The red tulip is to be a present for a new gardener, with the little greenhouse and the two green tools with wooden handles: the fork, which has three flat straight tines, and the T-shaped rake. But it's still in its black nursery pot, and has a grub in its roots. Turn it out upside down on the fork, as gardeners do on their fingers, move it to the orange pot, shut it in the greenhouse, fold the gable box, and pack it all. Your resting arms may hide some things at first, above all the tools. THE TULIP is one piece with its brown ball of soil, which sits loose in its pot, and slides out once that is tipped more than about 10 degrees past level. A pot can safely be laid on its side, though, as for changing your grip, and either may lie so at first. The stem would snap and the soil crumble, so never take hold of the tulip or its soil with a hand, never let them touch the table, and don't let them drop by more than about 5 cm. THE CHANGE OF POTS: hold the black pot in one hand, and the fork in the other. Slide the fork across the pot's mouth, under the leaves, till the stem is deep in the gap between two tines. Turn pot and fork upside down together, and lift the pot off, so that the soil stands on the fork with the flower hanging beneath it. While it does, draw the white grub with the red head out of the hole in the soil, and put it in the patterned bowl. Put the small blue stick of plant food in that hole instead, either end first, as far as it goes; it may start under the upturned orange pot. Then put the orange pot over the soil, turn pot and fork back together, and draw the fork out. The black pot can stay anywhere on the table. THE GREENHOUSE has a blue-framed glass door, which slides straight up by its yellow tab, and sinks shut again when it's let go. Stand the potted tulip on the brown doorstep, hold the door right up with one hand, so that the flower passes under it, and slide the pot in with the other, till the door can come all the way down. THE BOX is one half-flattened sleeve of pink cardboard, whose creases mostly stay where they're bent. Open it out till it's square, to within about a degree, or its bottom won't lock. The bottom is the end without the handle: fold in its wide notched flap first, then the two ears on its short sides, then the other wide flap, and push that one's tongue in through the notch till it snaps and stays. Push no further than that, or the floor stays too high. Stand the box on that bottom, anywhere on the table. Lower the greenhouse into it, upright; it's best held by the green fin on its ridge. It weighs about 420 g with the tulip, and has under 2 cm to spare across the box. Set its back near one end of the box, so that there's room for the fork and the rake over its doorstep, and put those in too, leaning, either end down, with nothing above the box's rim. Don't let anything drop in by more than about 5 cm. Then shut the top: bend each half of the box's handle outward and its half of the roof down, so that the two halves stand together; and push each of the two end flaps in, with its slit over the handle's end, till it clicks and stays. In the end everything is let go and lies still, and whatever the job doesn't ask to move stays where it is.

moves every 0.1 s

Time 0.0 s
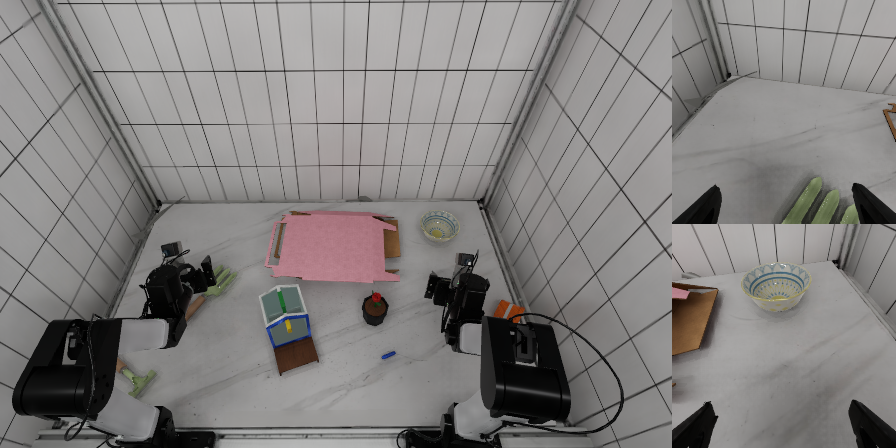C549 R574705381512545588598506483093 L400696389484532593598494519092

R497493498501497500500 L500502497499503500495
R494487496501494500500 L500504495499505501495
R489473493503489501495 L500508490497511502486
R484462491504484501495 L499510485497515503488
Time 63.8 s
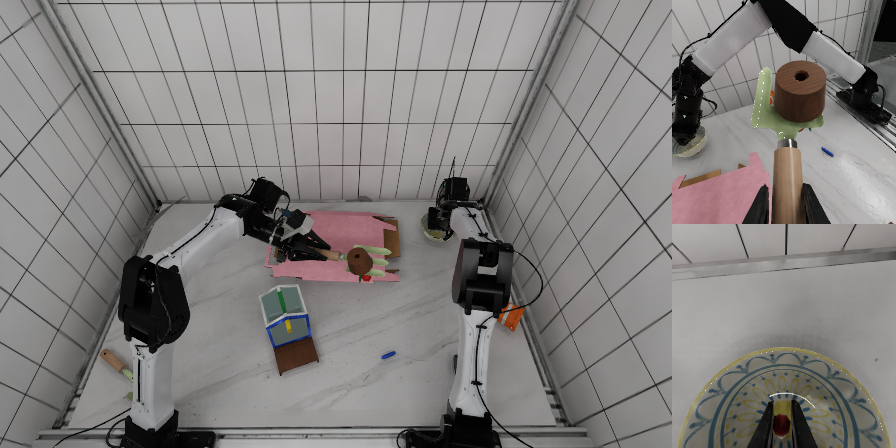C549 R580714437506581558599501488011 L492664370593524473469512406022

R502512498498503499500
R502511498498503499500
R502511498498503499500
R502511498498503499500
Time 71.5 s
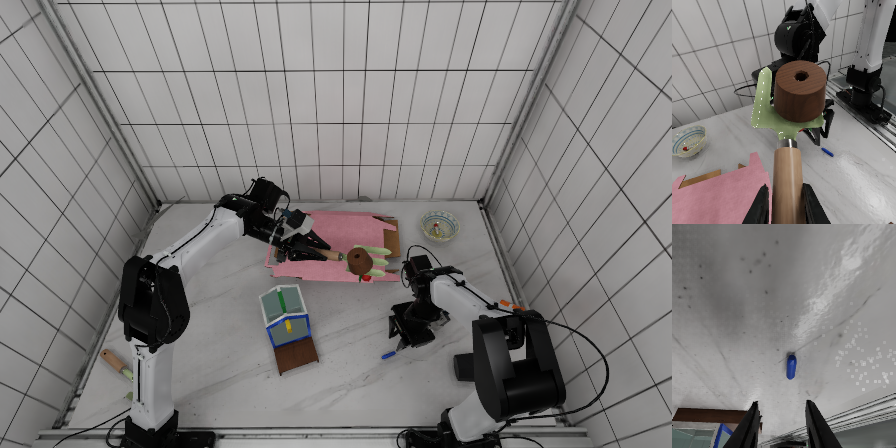C549 R534714338466594489536502407031 L492664370593524473469512406022

R503499493498500498500
R503499493498500498500
R502499493498500498500
R502499493498500498500
R503500493497500498500
R503500493497500498500
R503500493497500498500
R503499493498500498500
R503500493498500498500
R502500494
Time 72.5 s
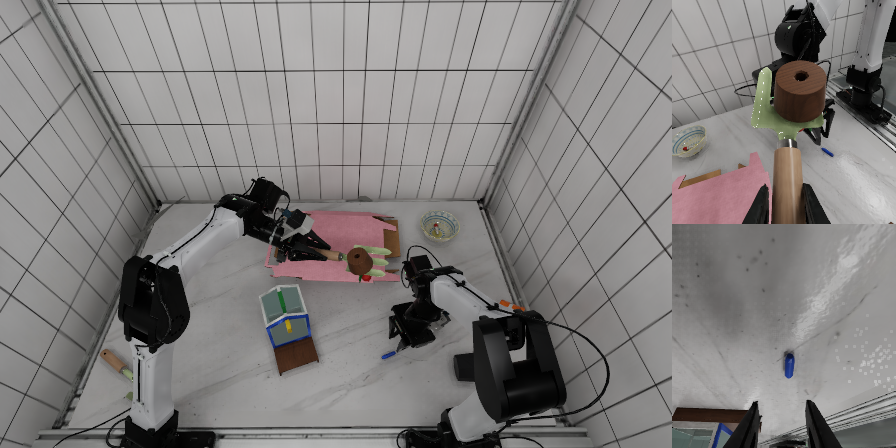C549 R534713338466594489536502407031 L492664370593524473469512406022

R502500495
R502500495
R503500495
R503500495
R502500495
R502500495
R503500495
R503500495
R502500495
R503507495498501497500
R504514494497501496500
R503523493497501495500
R501527494497501496500
R501523496498501496500
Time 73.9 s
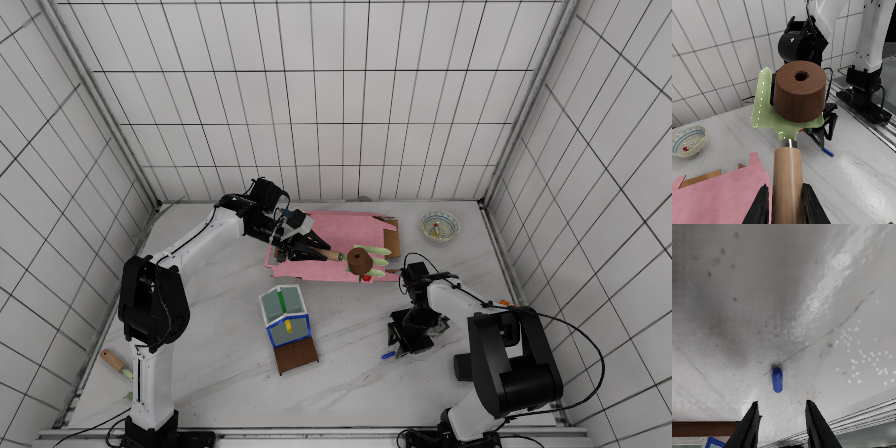C549 R534719335468593485536498407031 L492664370593524473469512406022

R501520500500501497500
R501518502
R501519501
R502516500
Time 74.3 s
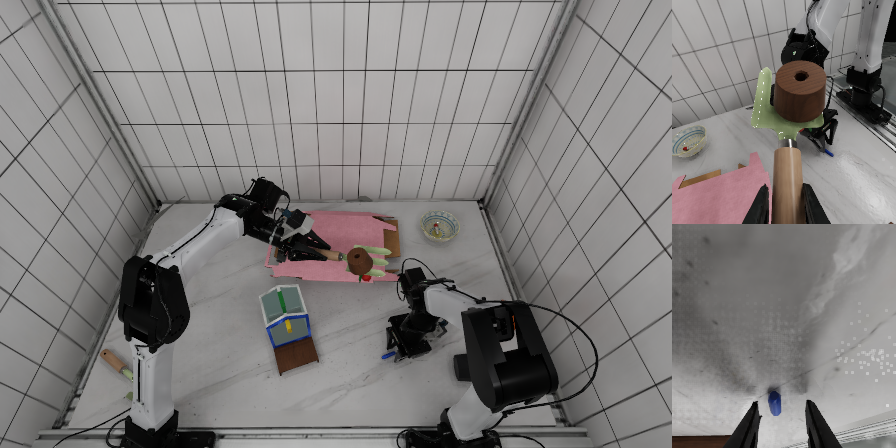C549 R533723335468594486535498407031 L492664370593524473469512406022

R502514501
R502513501
R502511500
R500506500500500499500
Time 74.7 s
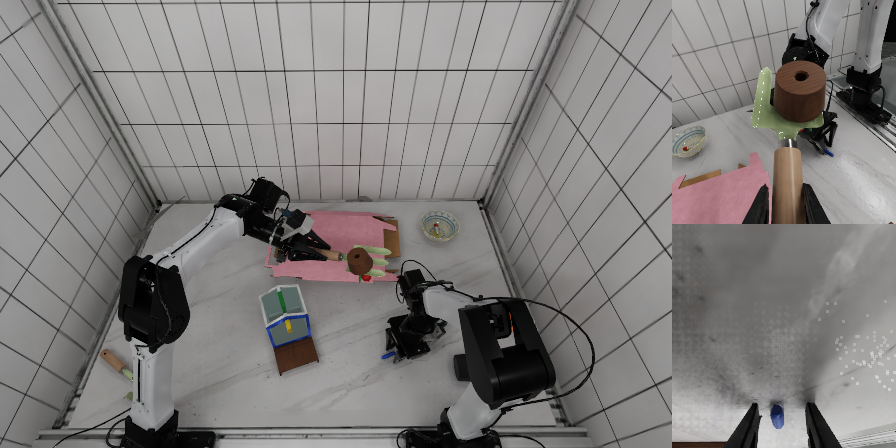C549 R533725335468594487535499406031 L492664370593524473469512406022

R498503502501500500500
R498503502
R499503502
R499503502
R499503502
R499503502
R499503502
R499503502
R500503501
R501503500
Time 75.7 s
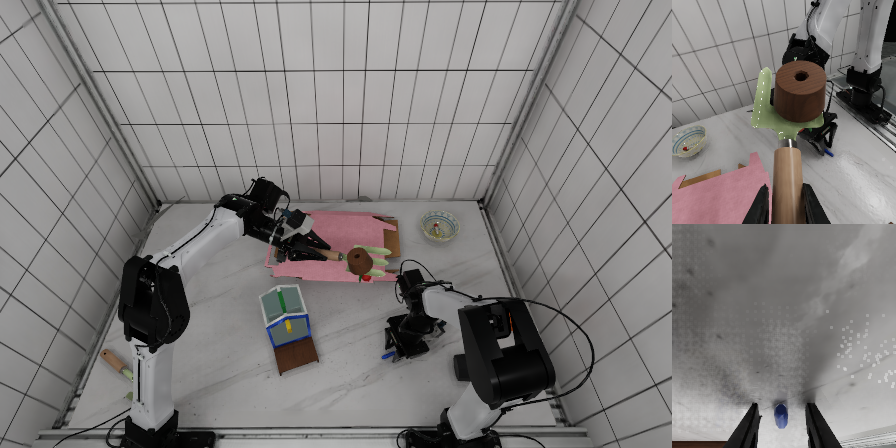C549 R532725336467594487535500406031 L492664370593524473469512406022

R501503500
R501503500
R501503500
R501503500
R501503499500499500469
R501503499500499500469
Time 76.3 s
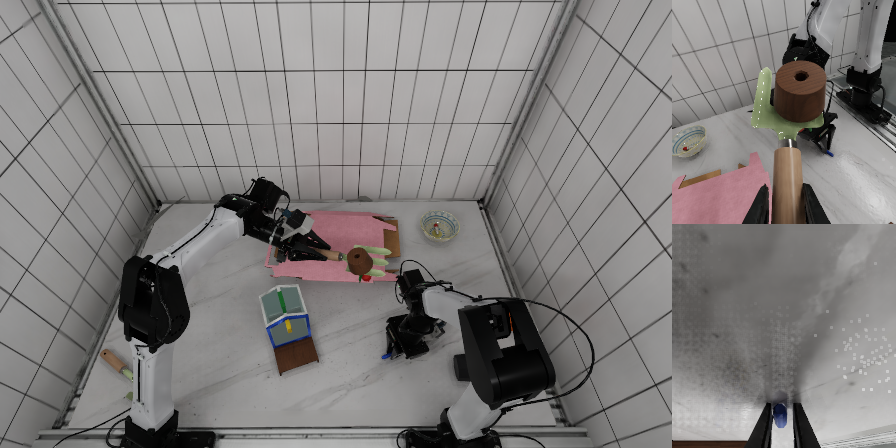C549 R532725335467594487535499406011 L492664370593524473469512406022

R501503499500499500487
R501503500500500500493
R501503500500500500493
R501503500500500500493
R501502501
R501502501
R501503500
R501503501
R501503500
R501503500
R501503500
R501503501
R501503500
R501503500
R501502501
R501503500
R501503500
R501497500
R501491500
R502478504502499500493
R502465508504498500493
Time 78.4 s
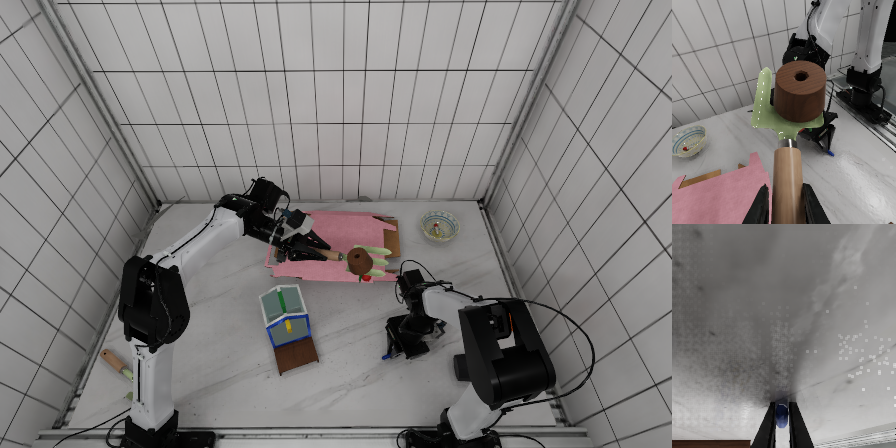C549 R532724336467594487535500406008 L492664370593524473469512406022

R506452519510496499493
R510445528514494498493
R517444532517492497493
R522445534519491495493
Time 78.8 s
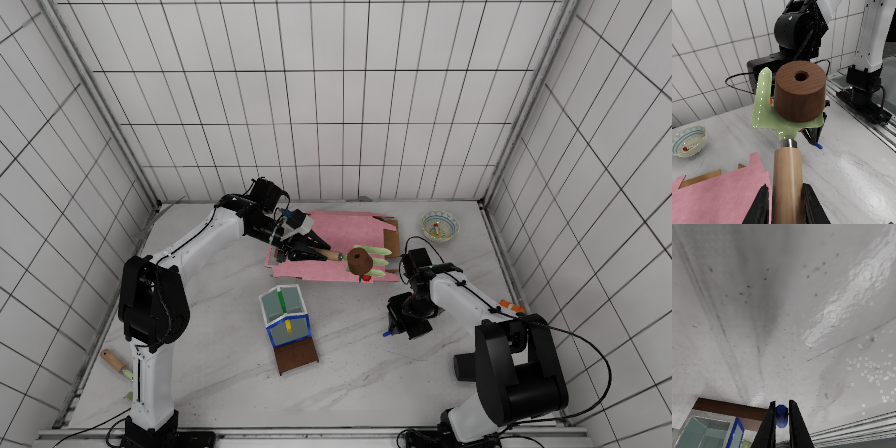C549 R533709346467594502539515409008 L492664370593524473469512406022

R526444533521490493493
R527441532522489492493
R529437529523489490493
R531435527524489489493
